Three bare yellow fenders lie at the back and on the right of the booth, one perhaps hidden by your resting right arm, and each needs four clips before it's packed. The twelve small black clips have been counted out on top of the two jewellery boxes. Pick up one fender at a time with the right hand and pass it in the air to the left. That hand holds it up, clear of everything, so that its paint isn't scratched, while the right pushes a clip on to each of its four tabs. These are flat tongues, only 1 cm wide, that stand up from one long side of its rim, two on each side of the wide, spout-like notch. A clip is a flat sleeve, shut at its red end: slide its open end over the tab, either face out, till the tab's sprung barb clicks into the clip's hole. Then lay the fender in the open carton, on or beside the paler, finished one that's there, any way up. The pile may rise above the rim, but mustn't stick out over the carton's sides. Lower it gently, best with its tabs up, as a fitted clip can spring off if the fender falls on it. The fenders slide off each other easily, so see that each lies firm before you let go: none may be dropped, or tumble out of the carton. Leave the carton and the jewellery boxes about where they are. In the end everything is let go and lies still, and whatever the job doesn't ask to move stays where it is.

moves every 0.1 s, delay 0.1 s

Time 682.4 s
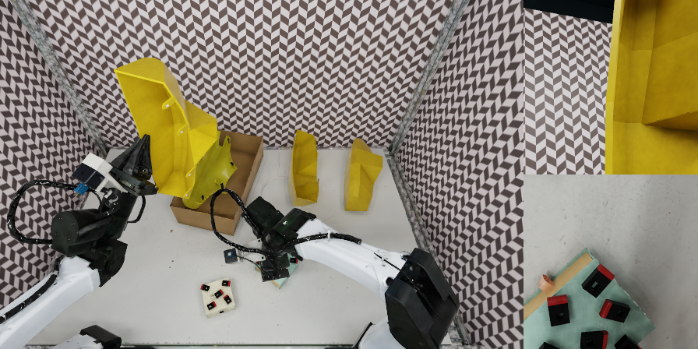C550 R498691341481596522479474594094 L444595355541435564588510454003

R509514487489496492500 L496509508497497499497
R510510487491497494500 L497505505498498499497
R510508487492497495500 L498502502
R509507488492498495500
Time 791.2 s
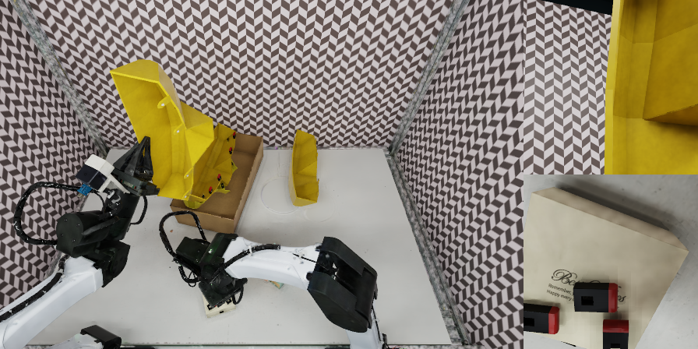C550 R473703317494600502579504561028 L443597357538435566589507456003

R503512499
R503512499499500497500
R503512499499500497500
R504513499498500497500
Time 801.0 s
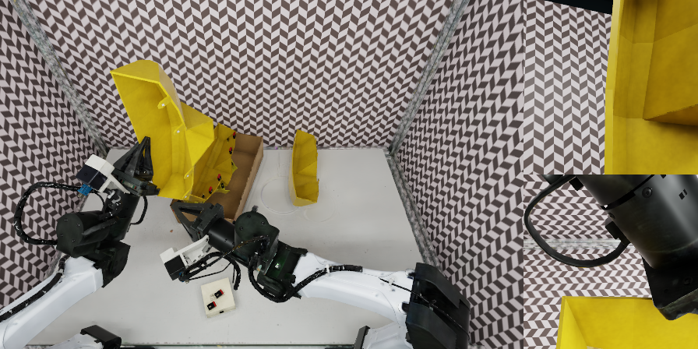C550 R452627339414492550506400495013 L443598357538435566589507456003

R502501504499501500490
R504501508
R509501516499504500490
R511501518499505500490
R511501518499505500490
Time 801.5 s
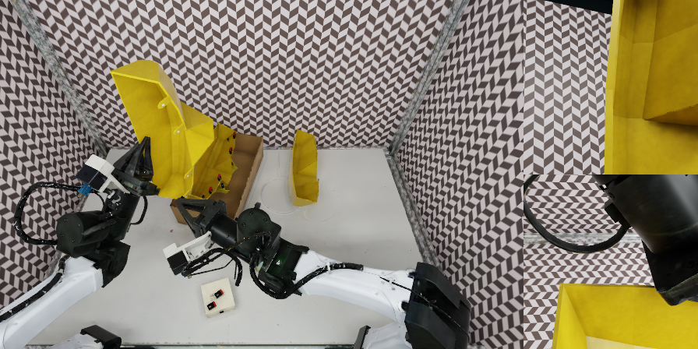C550 R454627343415492553506400494013 L443598357538435566589507456003

R507501512499504500490
R504501506
R503501505
R503501504499502500490
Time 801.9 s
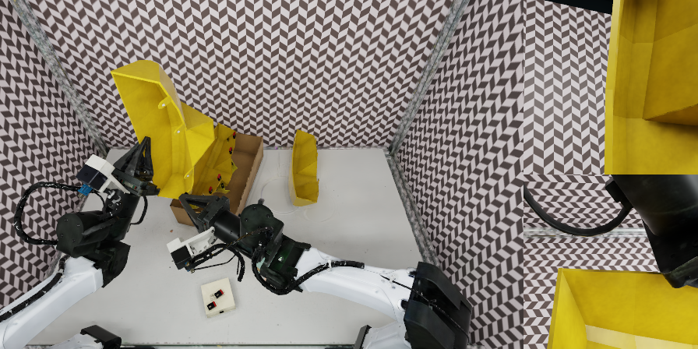C550 R455627344415492553506400494013 L443598357538435566589507456003

R502501503
R502501503
R502501502
R500501500
R498501497499500500490
R497501495
R496501494499500500490
R495501491499499500490
R495501492
R496501493
R496501493
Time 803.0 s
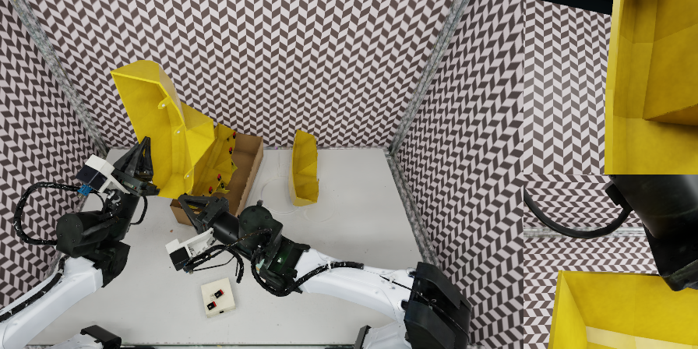C550 R455627343416492554506400494013 L443597357538435566589507456003

R496501493
R496501493
R496501493
R496501494
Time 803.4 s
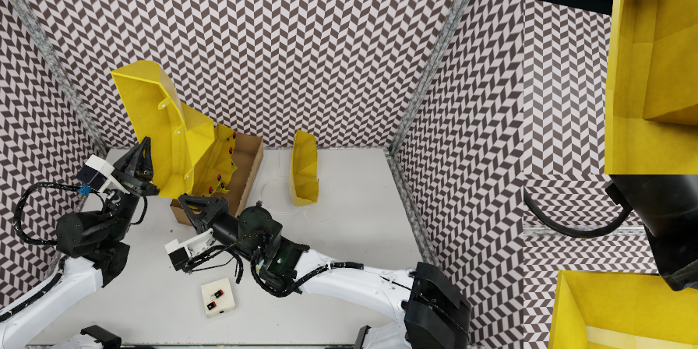C550 R455627343416492554506400494013 L443597356539435566589508455003

R496501494
R497501494499497500490
R497501495499497500490
R497501495499497500490
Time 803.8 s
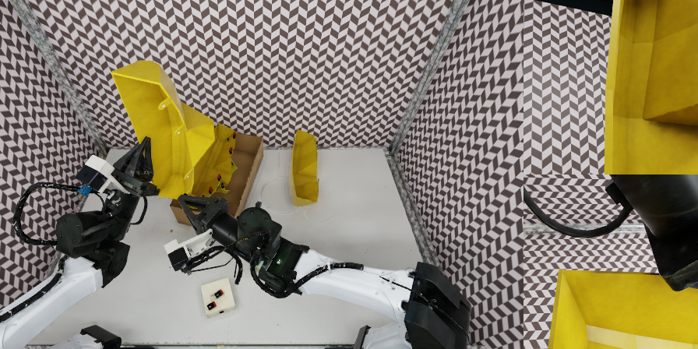C550 R455627343417492555506400495013 L443597356539435566589508455003

R497501495500497500490
R497501495500497499490
R497501495
R497501495
R497501495500497499515
R497501496500497499515
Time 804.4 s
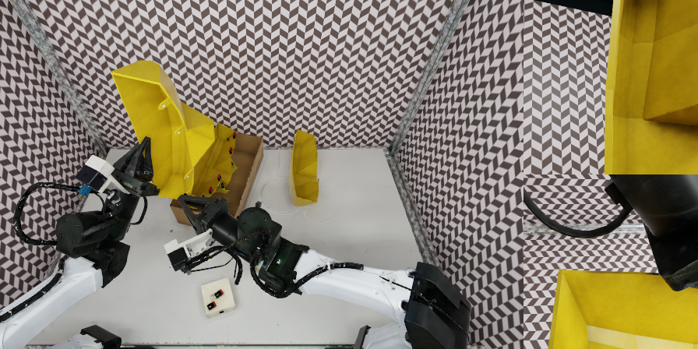C550 R454627343417492555506400495015 L443597356539435566589508455003

R497501496500497500513
R506501510500504500500
R510500518500508500500
R510501517500508500500
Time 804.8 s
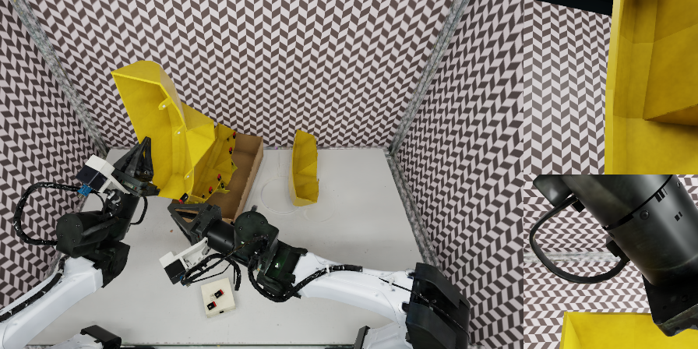C550 R451627338412493546506400495027 L443597356539435566589508455003

R519503510499509500500
R528505502498509500500
R536516500492511497500
R539524501485512495500
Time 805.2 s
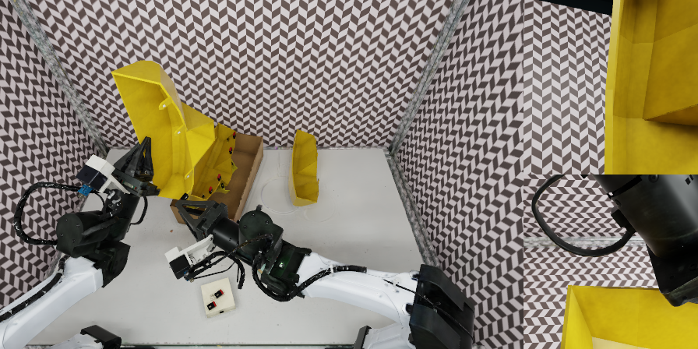C550 R457629339415495552504400497027 L443597357539435566589508455003

R538532505480514493500
R537543508476515490500
R537551509474515488500
R538554509473516487500
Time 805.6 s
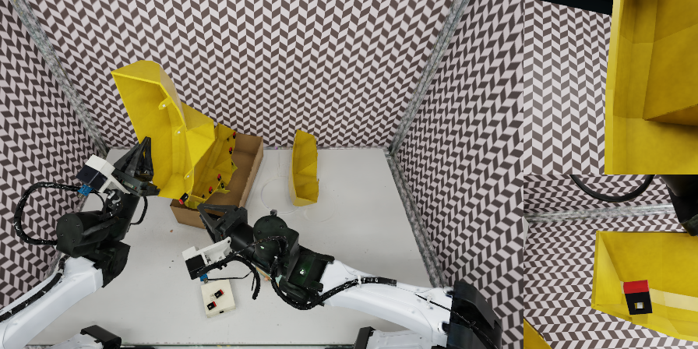C550 R467635341422509562500401515027 L443597357538435566589507455003

R539554508473516487500
R539554506473515487500
R539550505474515488500
R539546504475515489500
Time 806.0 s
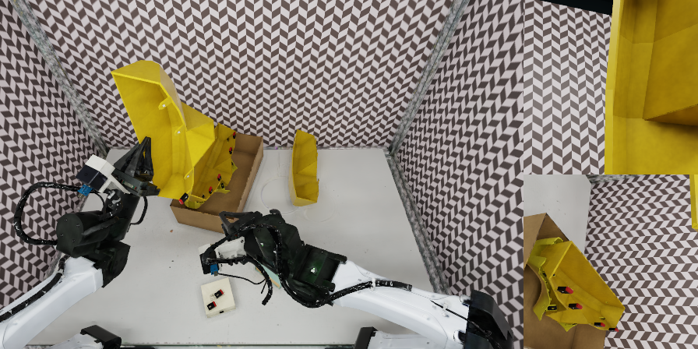C550 R477650343434535566492409541027 L443597357538435566589507455003

R538540502475515490500
R538536502476515491500
R537535501476514491500
R536538500475514491500
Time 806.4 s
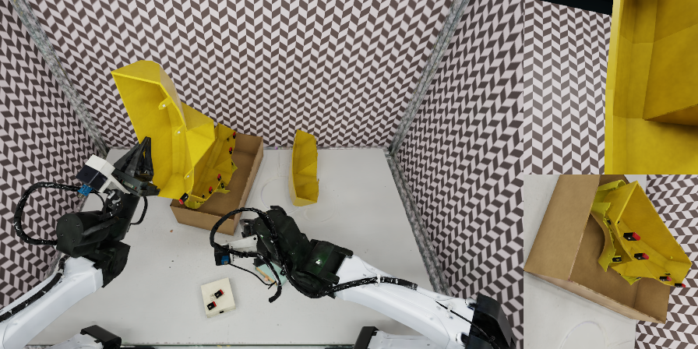C550 R488660346448556565492421561027 L443597357538435566589507455003

R535541498474513490500
R533543496473512490500
R533543494473511490500
R533542494473511491500
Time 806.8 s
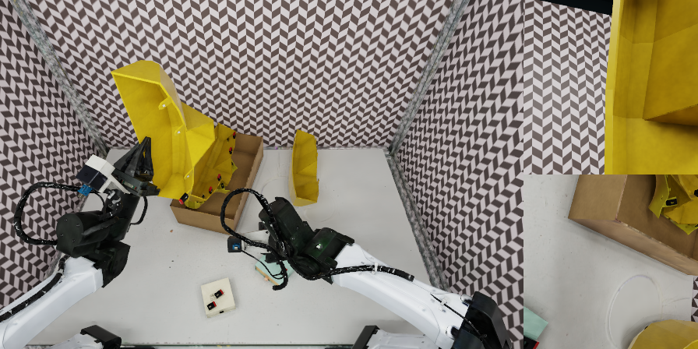C550 R499672348464574556497439579027 L443597357538435566589507455003

R533541493473510491500
R531539492474510491500
R521528490480506494500
R518524489482505495500
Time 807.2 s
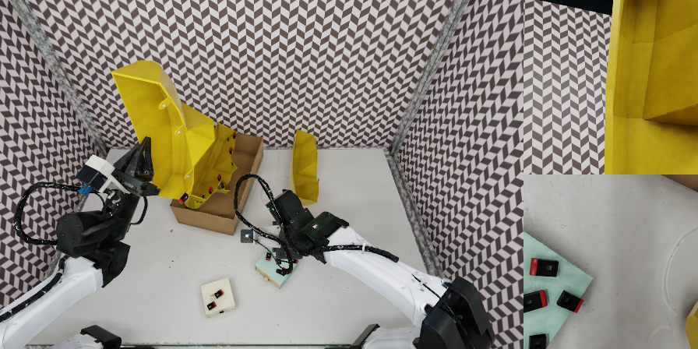C550 R509683349478588541503458591027 L443597357538435566589507455003

R517521490483505496500
R518521492484506495500
R514518491486504496500
R512515489488503497500
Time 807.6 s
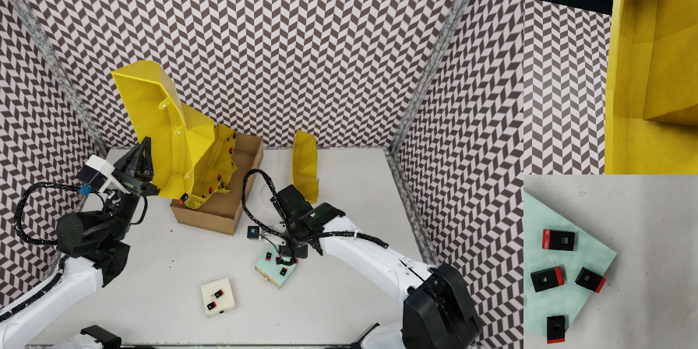C550 R514689349484594531508470595027 L443597357538435566589507455003

R510513490489502497500
R510512491489502497500
R509512492490502497500
R509511491490502498500
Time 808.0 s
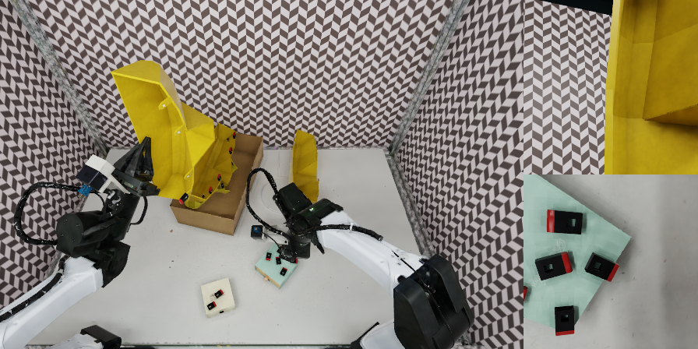C550 R517691349487596525511476597027 L443597357538435566589507455003

R509510491491502498500
R508510491491502498500
R506509491492501498500
R504506490493500499500
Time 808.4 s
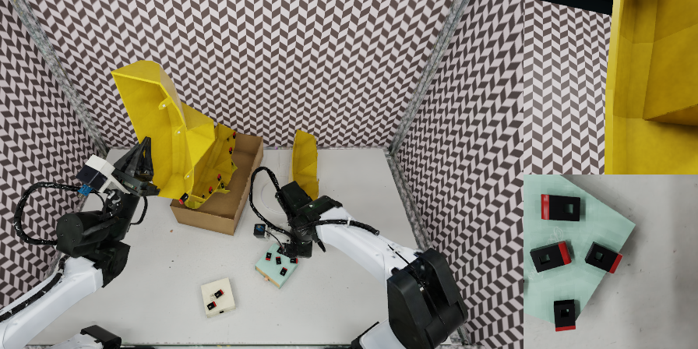C550 R518693350489597522513480597027 L443597357538435566589507455003

R503504490494499499500
R503503490495499499500
R503503491495499499500
R503504491495499499500
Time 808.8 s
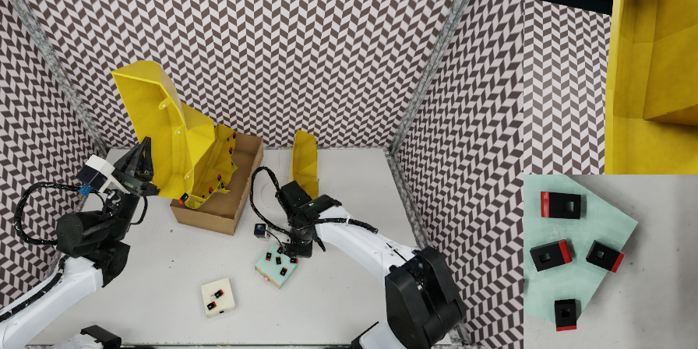C550 R519694349489597520513481597027 L443597357538435566589507455003

R502503492496499499500
R501503494497499500500
R501502496
R500501498
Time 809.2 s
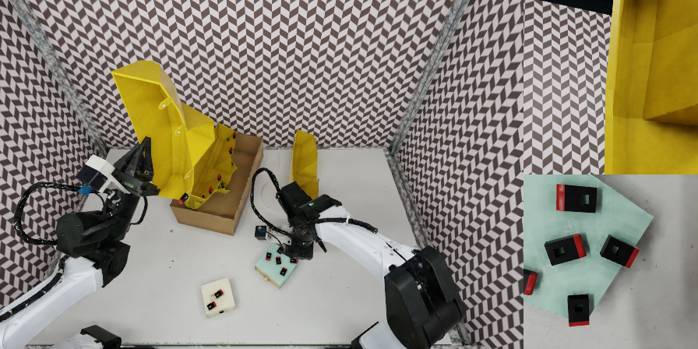C550 R519694348489598517513485598027 L443597357538435566589507455003

hold
hold
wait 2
R502511498497501498500
R504520496494502496500
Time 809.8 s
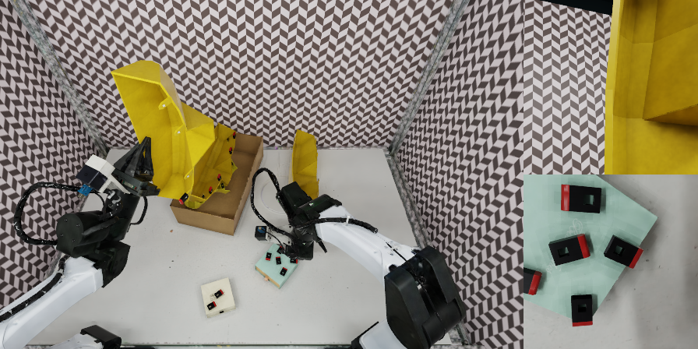C550 R519695347489598516513485598027 L443597357538435566589507455003

R504519496494502496500
R505521495493502496500
R505519495494502496500
R504520494494502496500
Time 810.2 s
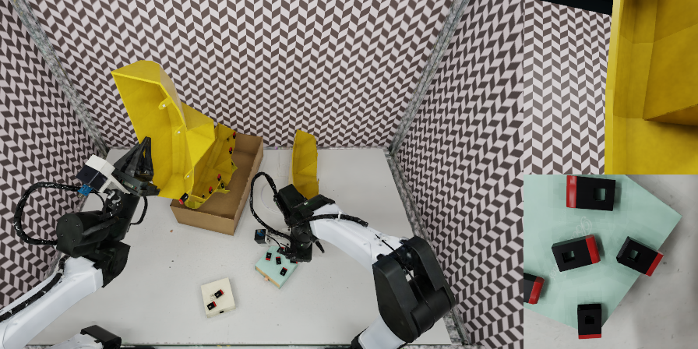C550 R520700346493599509513492599027 L443597357538435566589507455003

R504518494494502496500
R504515495495502497500
R503513495496502497500
R503512496496502498500
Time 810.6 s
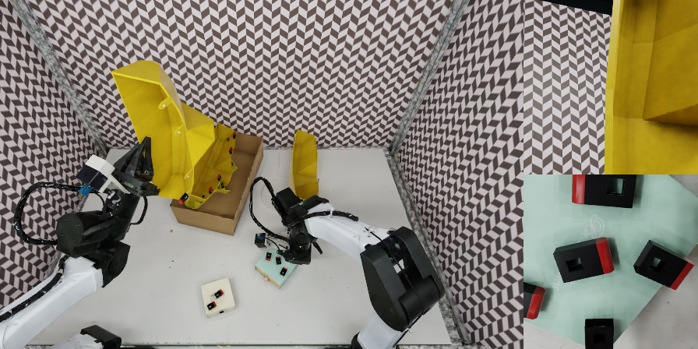C550 R521705345497600504512497599027 L443597357538435566589507455003

R503512496496502498500
R503512495496502497500
R503510496497502498500
R502507497
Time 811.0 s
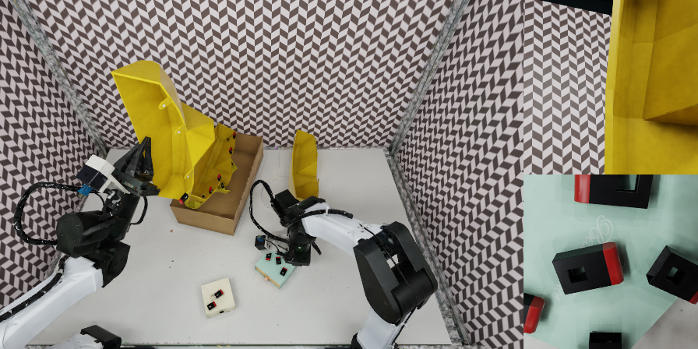C550 R521708345499600500513500599027 L443597357538435566589507455003

R502504497
R502504497
R502504497
R502504497
R502503498
R501502498
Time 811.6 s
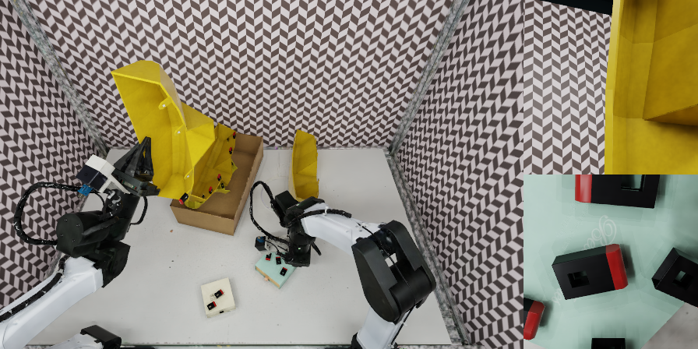C550 R521708344499600500513500599027 L443597357538435566589507455003

R501502498
R501502498
R501502498
R501502498500499499473
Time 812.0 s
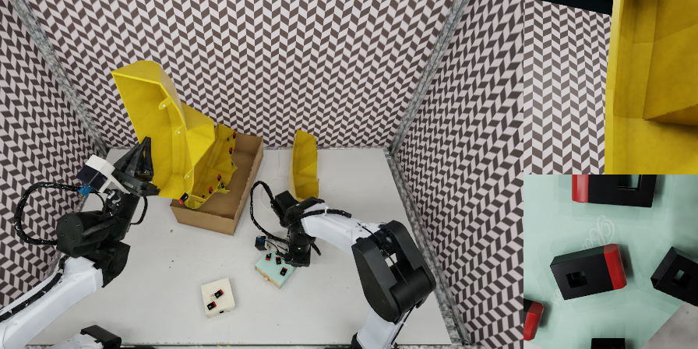C550 R521708344499600500514500599027 L443597357538435566589507455003

R501502498499499499473
R501502499500499499488
R501502499500499499488
R501502499500499499488
R500496502502500501490
R499490504504500502490
R497478507509500504490
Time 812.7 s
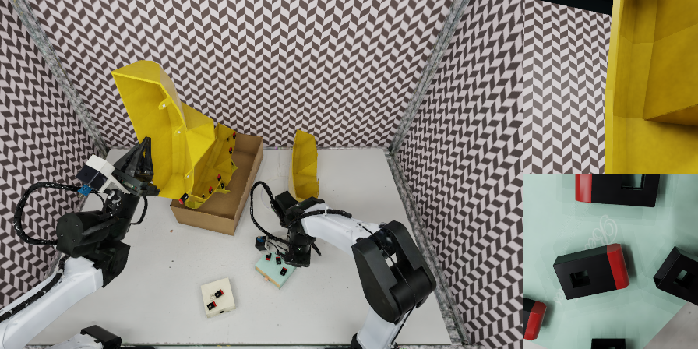C550 R521708344499600500514500599013 L443597357538435566589507455003

R496467509512500507490
R491456508510503509490
R487450506506505511490
R480452502499509515490
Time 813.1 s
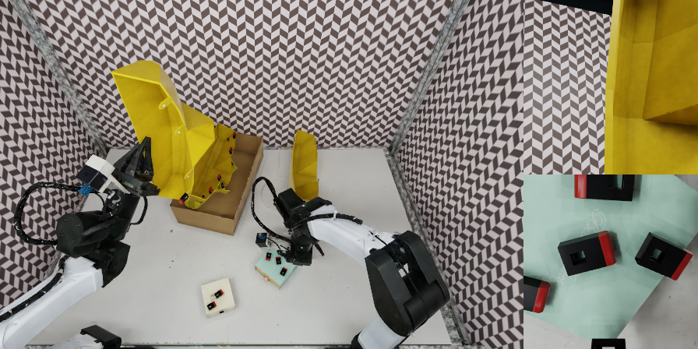C550 R520701345493599507517494598013 L443597357538435566589507455003

R475452499494512519490
R473453495491515522490
R472452492490516523490
R471452491490516524490
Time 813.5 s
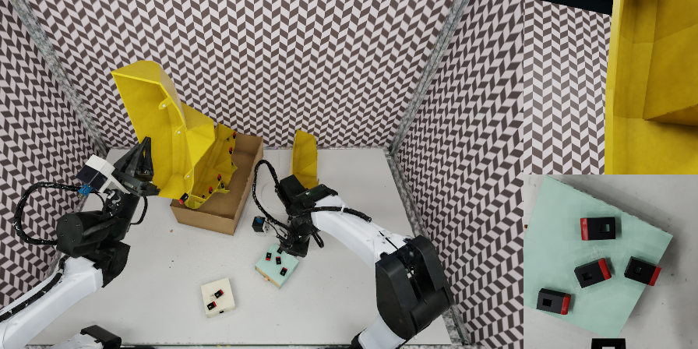C550 R513691345477597502530505595013 L443597357538435566589507455003

R470450491490516525490
R469449492491516526490
R468447493491516526490
R468446493491516526490
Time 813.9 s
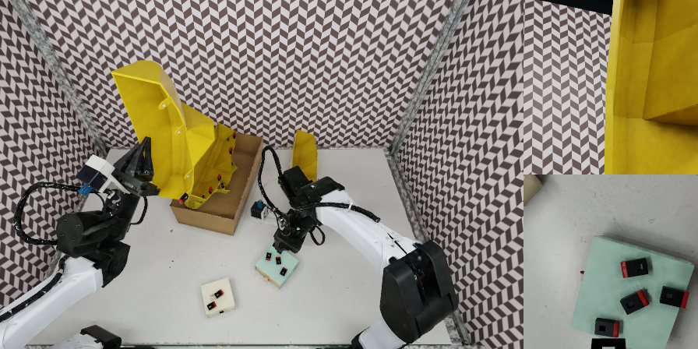C550 R506682342458591496542523588013 L443597357538435566589507455003

R468445494491516527490
R467444495492516527490
R467443495492516527490
R466443497493516527490
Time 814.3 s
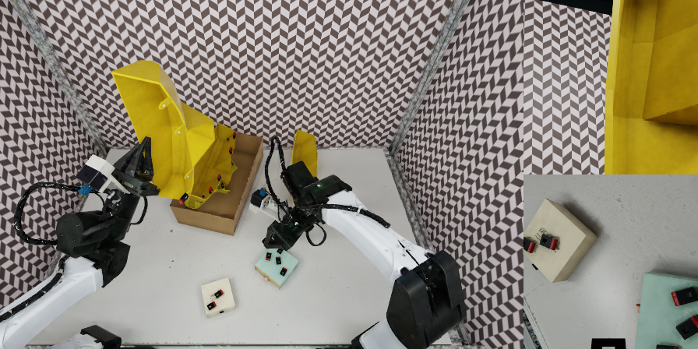C550 R498672340440580495551543575013 L443597357538435566589507455003

R467444497493516527490
R467446495493515527490
R468447495492515527490
R468446496493515527490
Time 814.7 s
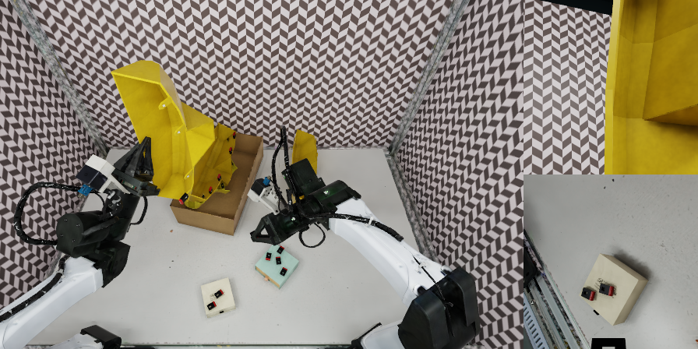C550 R490662338425566500553560560013 L443597357538435566589507455003

R468443498494515528490
R469441499494515528490
R470439500495516528490
R470438501495516528490
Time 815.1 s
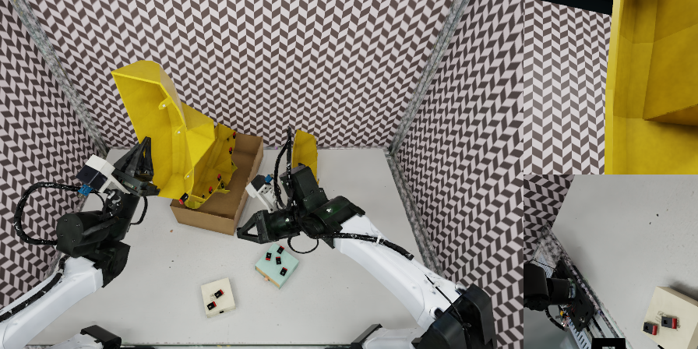C550 R481654336414550506547577543013 L443597357538435566589507455003

R471437502496517528490
R473435505497519528490
R475434506497521528490
R476432506497522529490
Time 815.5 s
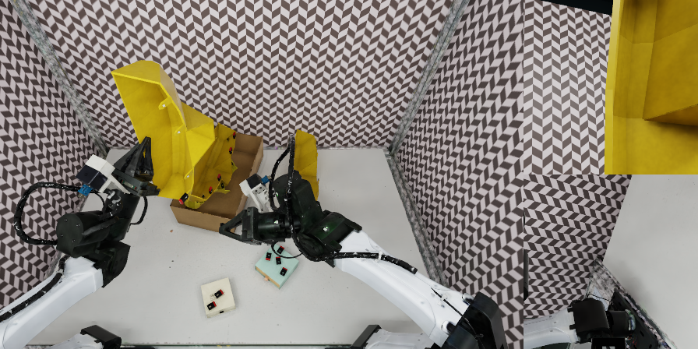C550 R472645333407534515537589527013 L443597357538435566589507455003

R478431507497522530490
R480430507496522530490
R483429508496523530490
R484430509495524531490
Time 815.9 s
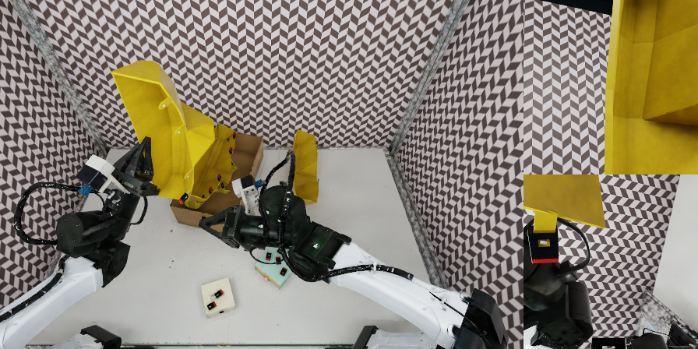C550 R463634332406518528523596514013 L443597357538435566589507455003

R484430510495524531490
R489437516497520526490
R495440519500516522490
R501444519503513519490
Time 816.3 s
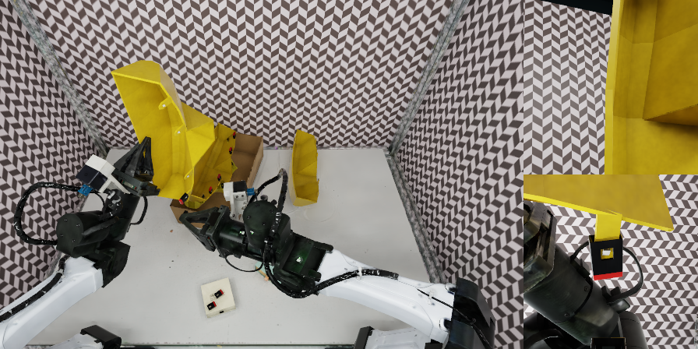C550 R456628333409508542510600502013 L443597357538435566589507455003

R502449514504510517490
R502453512504507515490
R501455510504506514490
R500454509505505513490
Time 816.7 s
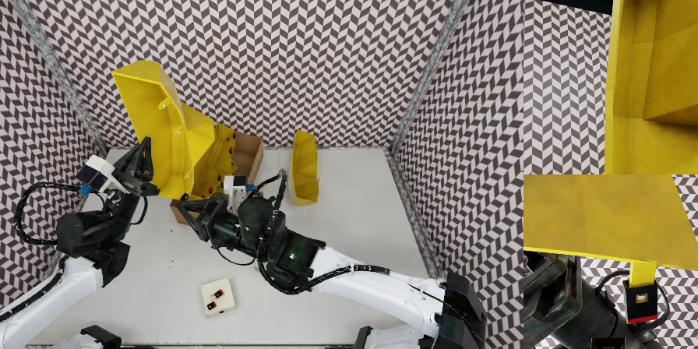C550 R454625336412504547504600500013 L443597357538435566589507455003

R502456507505505513490
R504458505506504512490
R505460503506504511490
R505461502506503510490
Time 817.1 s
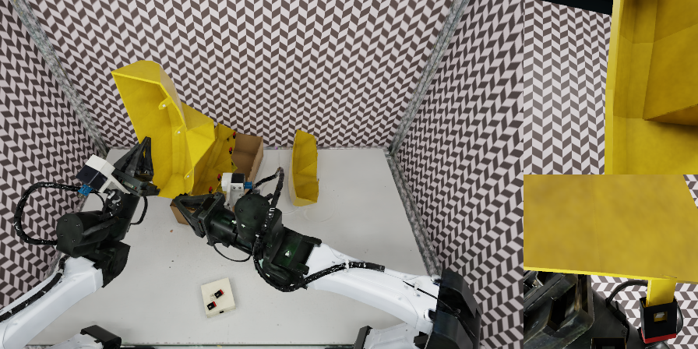C550 R454623338413502549502600499013 L443597357538435566589507455003

R505462502506503510490
R505462502506503510490
R505467501506502509490
R504478500504502506490
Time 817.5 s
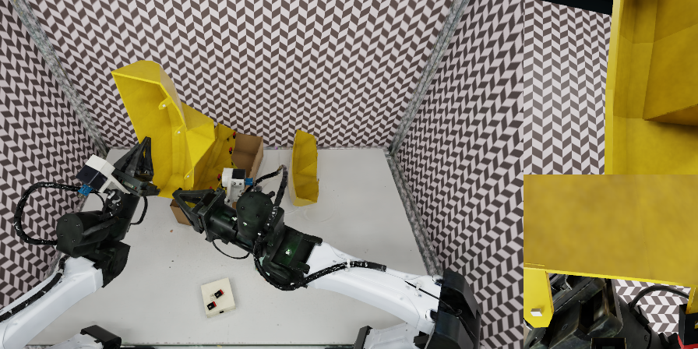C550 R454617339414495551495600503013 L443597357538435566589507455003

R503489499502501502490
R502494498
R501497497
R501499497
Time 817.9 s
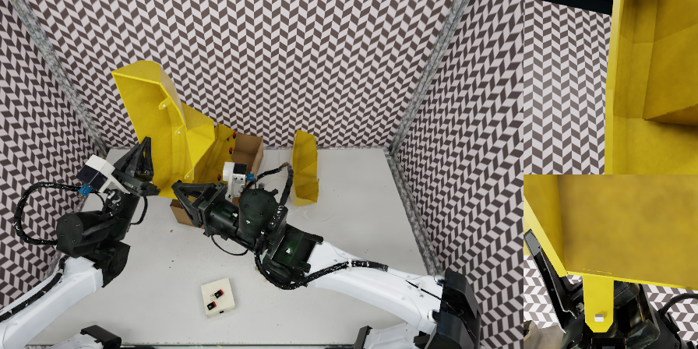C550 R454614339415491552493600504013 L443597357538435566589507455003

R501501498
R501501499
R501501499
R500502499
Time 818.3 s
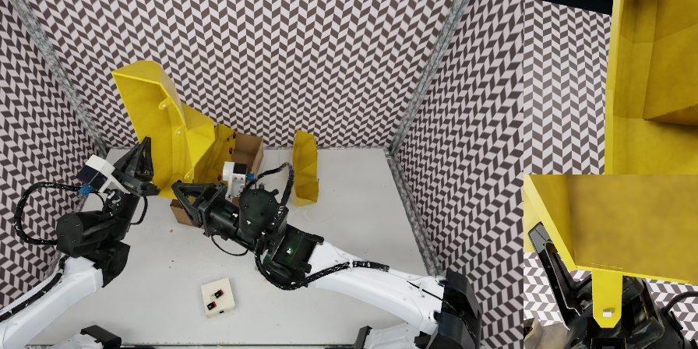C550 R455613339415491552493600505013 L443597357538435566589507455003

R500502500
hold
hold
hold
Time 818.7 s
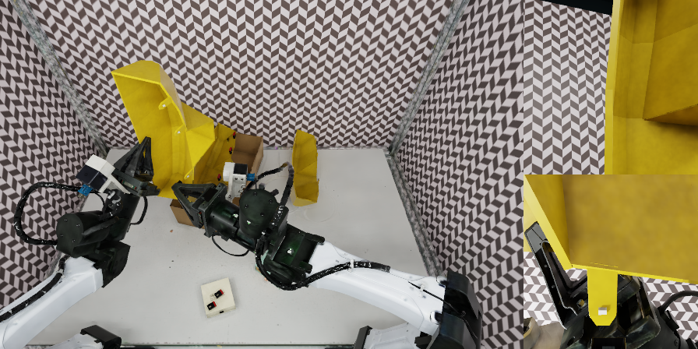C550 R455614339415492552494600504013 L443597357538435566589507455003

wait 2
R502500503
R504499507500502501490
R506500510
R507500512500503501490
R511500517500505501490
R512500519500505501490
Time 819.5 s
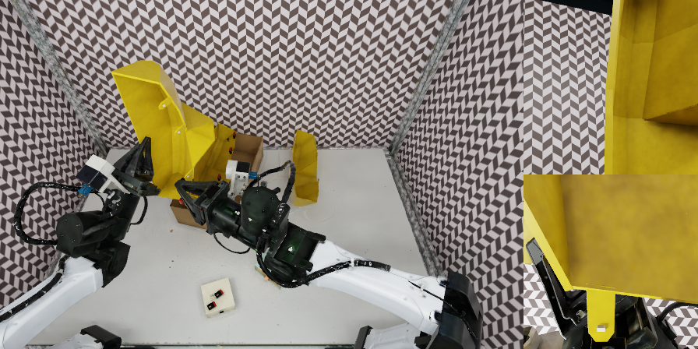C550 R456614341416492554494600505013 L443598357538435566589508455003

R513500519500506501490
R510500516500505501490
R507500510500503501490 L499498499
R504500506 L499498499
